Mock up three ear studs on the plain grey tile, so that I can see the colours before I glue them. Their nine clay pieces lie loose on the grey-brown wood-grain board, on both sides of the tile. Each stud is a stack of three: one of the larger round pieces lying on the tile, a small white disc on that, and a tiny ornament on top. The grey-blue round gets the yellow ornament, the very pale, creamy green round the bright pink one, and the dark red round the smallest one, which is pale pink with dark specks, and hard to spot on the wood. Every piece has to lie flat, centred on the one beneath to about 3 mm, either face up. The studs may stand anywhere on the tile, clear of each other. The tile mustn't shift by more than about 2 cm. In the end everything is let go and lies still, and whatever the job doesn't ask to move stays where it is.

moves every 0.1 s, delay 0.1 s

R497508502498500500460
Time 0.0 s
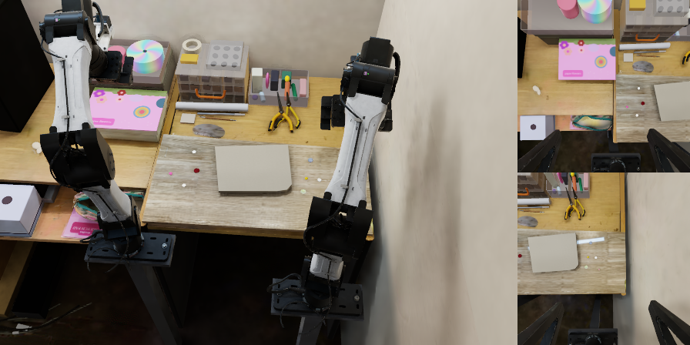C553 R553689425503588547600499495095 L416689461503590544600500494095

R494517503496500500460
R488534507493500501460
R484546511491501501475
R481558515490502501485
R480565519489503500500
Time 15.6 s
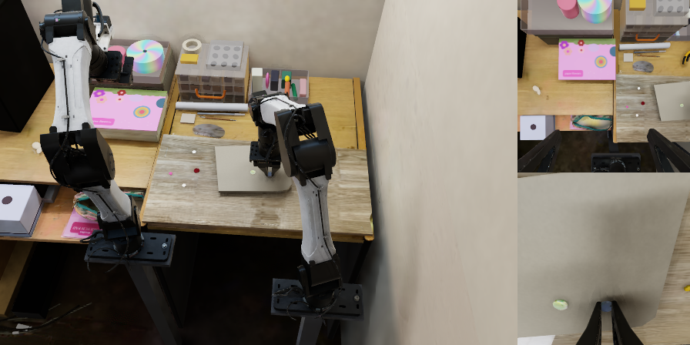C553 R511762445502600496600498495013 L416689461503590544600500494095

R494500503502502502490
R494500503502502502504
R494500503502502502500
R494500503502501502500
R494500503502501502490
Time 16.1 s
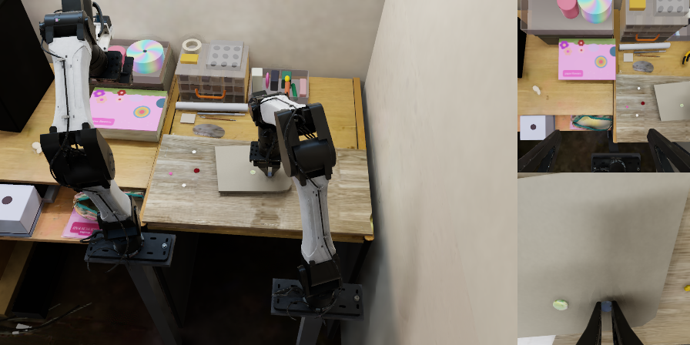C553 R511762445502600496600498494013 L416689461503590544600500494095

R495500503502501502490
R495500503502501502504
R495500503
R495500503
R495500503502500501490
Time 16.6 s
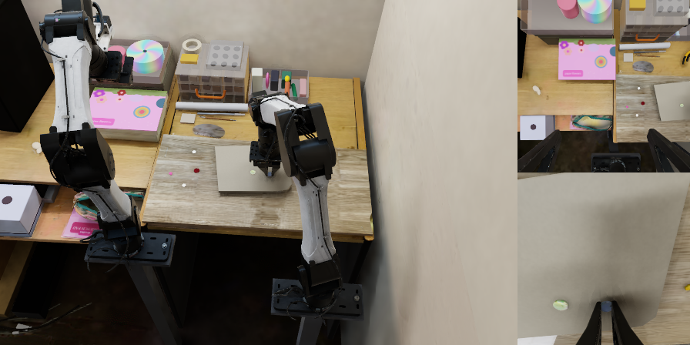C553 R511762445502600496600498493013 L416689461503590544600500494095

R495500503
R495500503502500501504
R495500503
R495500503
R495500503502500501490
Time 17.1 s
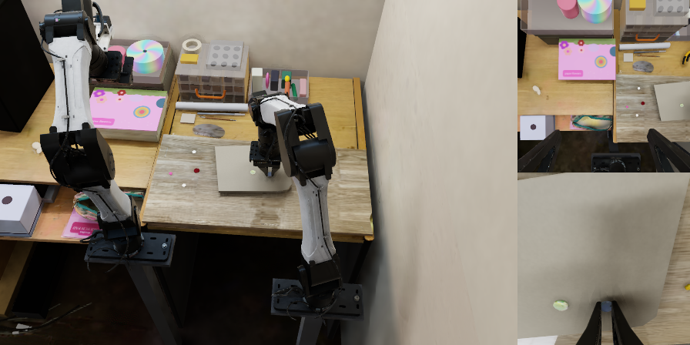C553 R511762445502600496600498493013 L416689461503590544600500494095

R495499503502499501514
R495498503502499501512
R495495503502499502509
R500500500500500500500
R500500500
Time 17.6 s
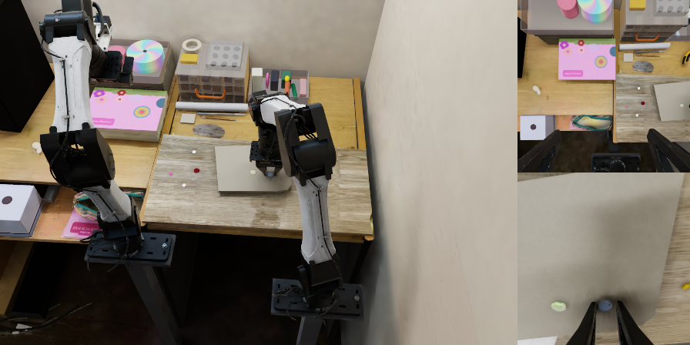C553 R511761445503600496600497492024 L416689461503590544600500494095

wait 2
R500493500501500501500
R500480500502499502500
R500473500502499503500
R500474500502499502500
R499475501503499502500
R499477502503499502500
R500478502502499502500
R500479502
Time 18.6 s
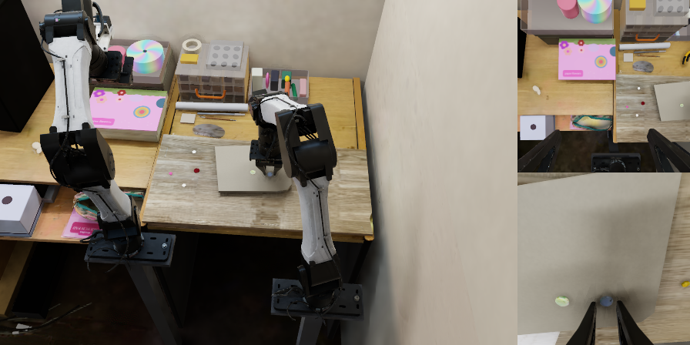C553 R511760445502600497600498492024 L416689461503590544600500494095

R500479502
R500481502503499501500
R500487501
R501496500
hold
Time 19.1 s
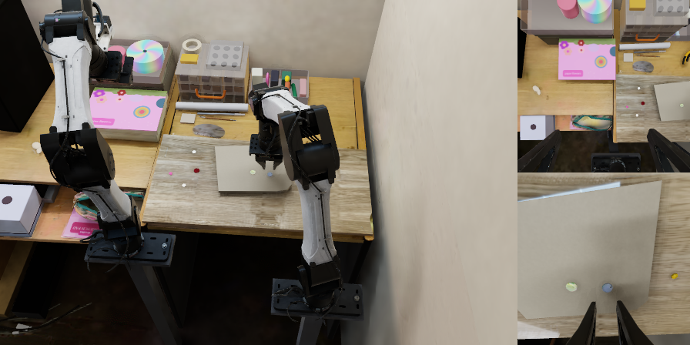C553 R510754445500600499600500493024 L416689461503590544600500494095

R501503500
R501503501
R501503501
R501503501
R500503501
R500503501
R500503501
R500503500
R500503500
R510502500
R519501499
R539500497
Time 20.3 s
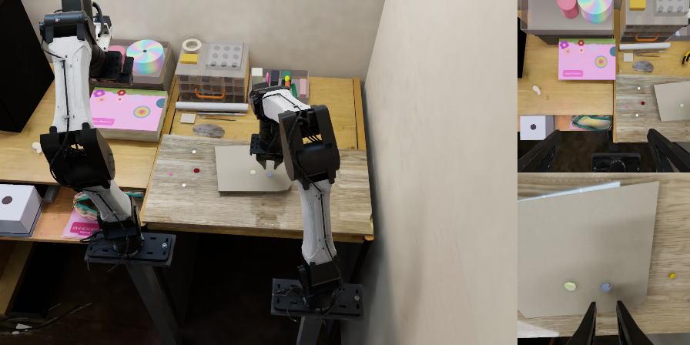C553 R512754445500600499600500493024 L416689461503590544600500494095

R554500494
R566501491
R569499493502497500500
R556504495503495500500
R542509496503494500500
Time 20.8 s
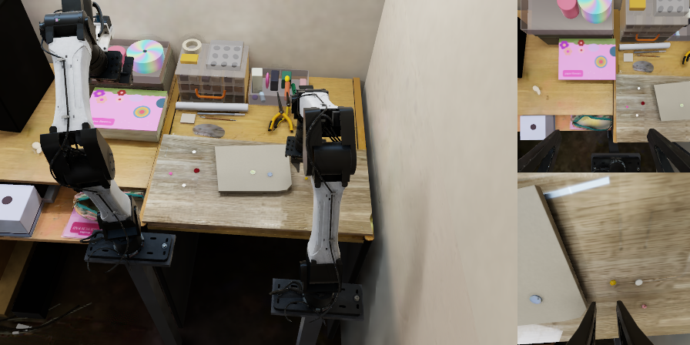C553 R537757444500600496599499487024 L416689461503590544600500494095

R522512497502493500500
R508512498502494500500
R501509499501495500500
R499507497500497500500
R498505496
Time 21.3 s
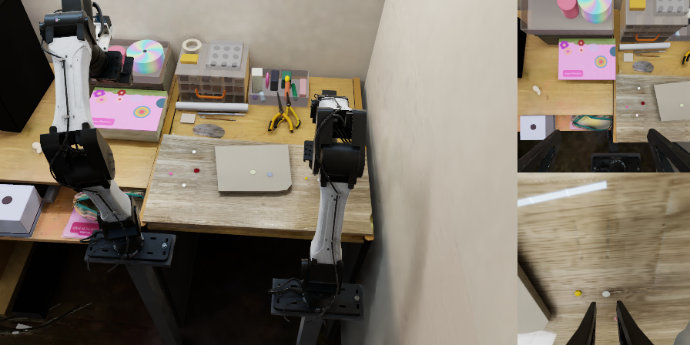C553 R545760444501600499600499492024 L416689461503590544600500494095

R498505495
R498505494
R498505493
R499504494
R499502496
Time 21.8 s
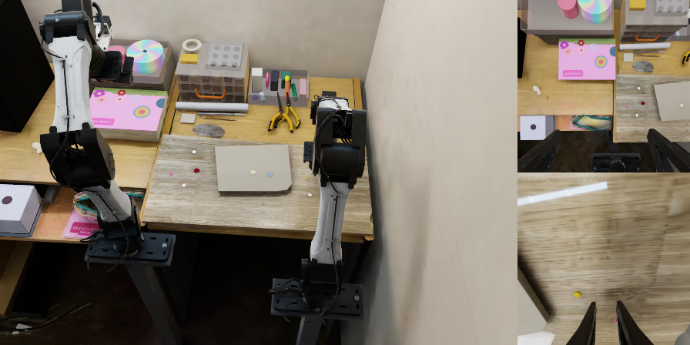C553 R545761444501600499600499493024 L416689461503590544600500494095

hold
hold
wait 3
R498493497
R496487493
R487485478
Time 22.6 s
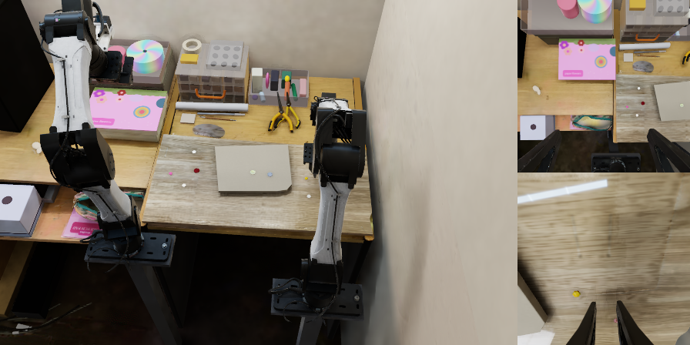C553 R545762443500600498600499493024 L416689461503590544600500494095

R479482464
R477488463
R480496472503502500500
R489504487503503500500
R494508496503503500500
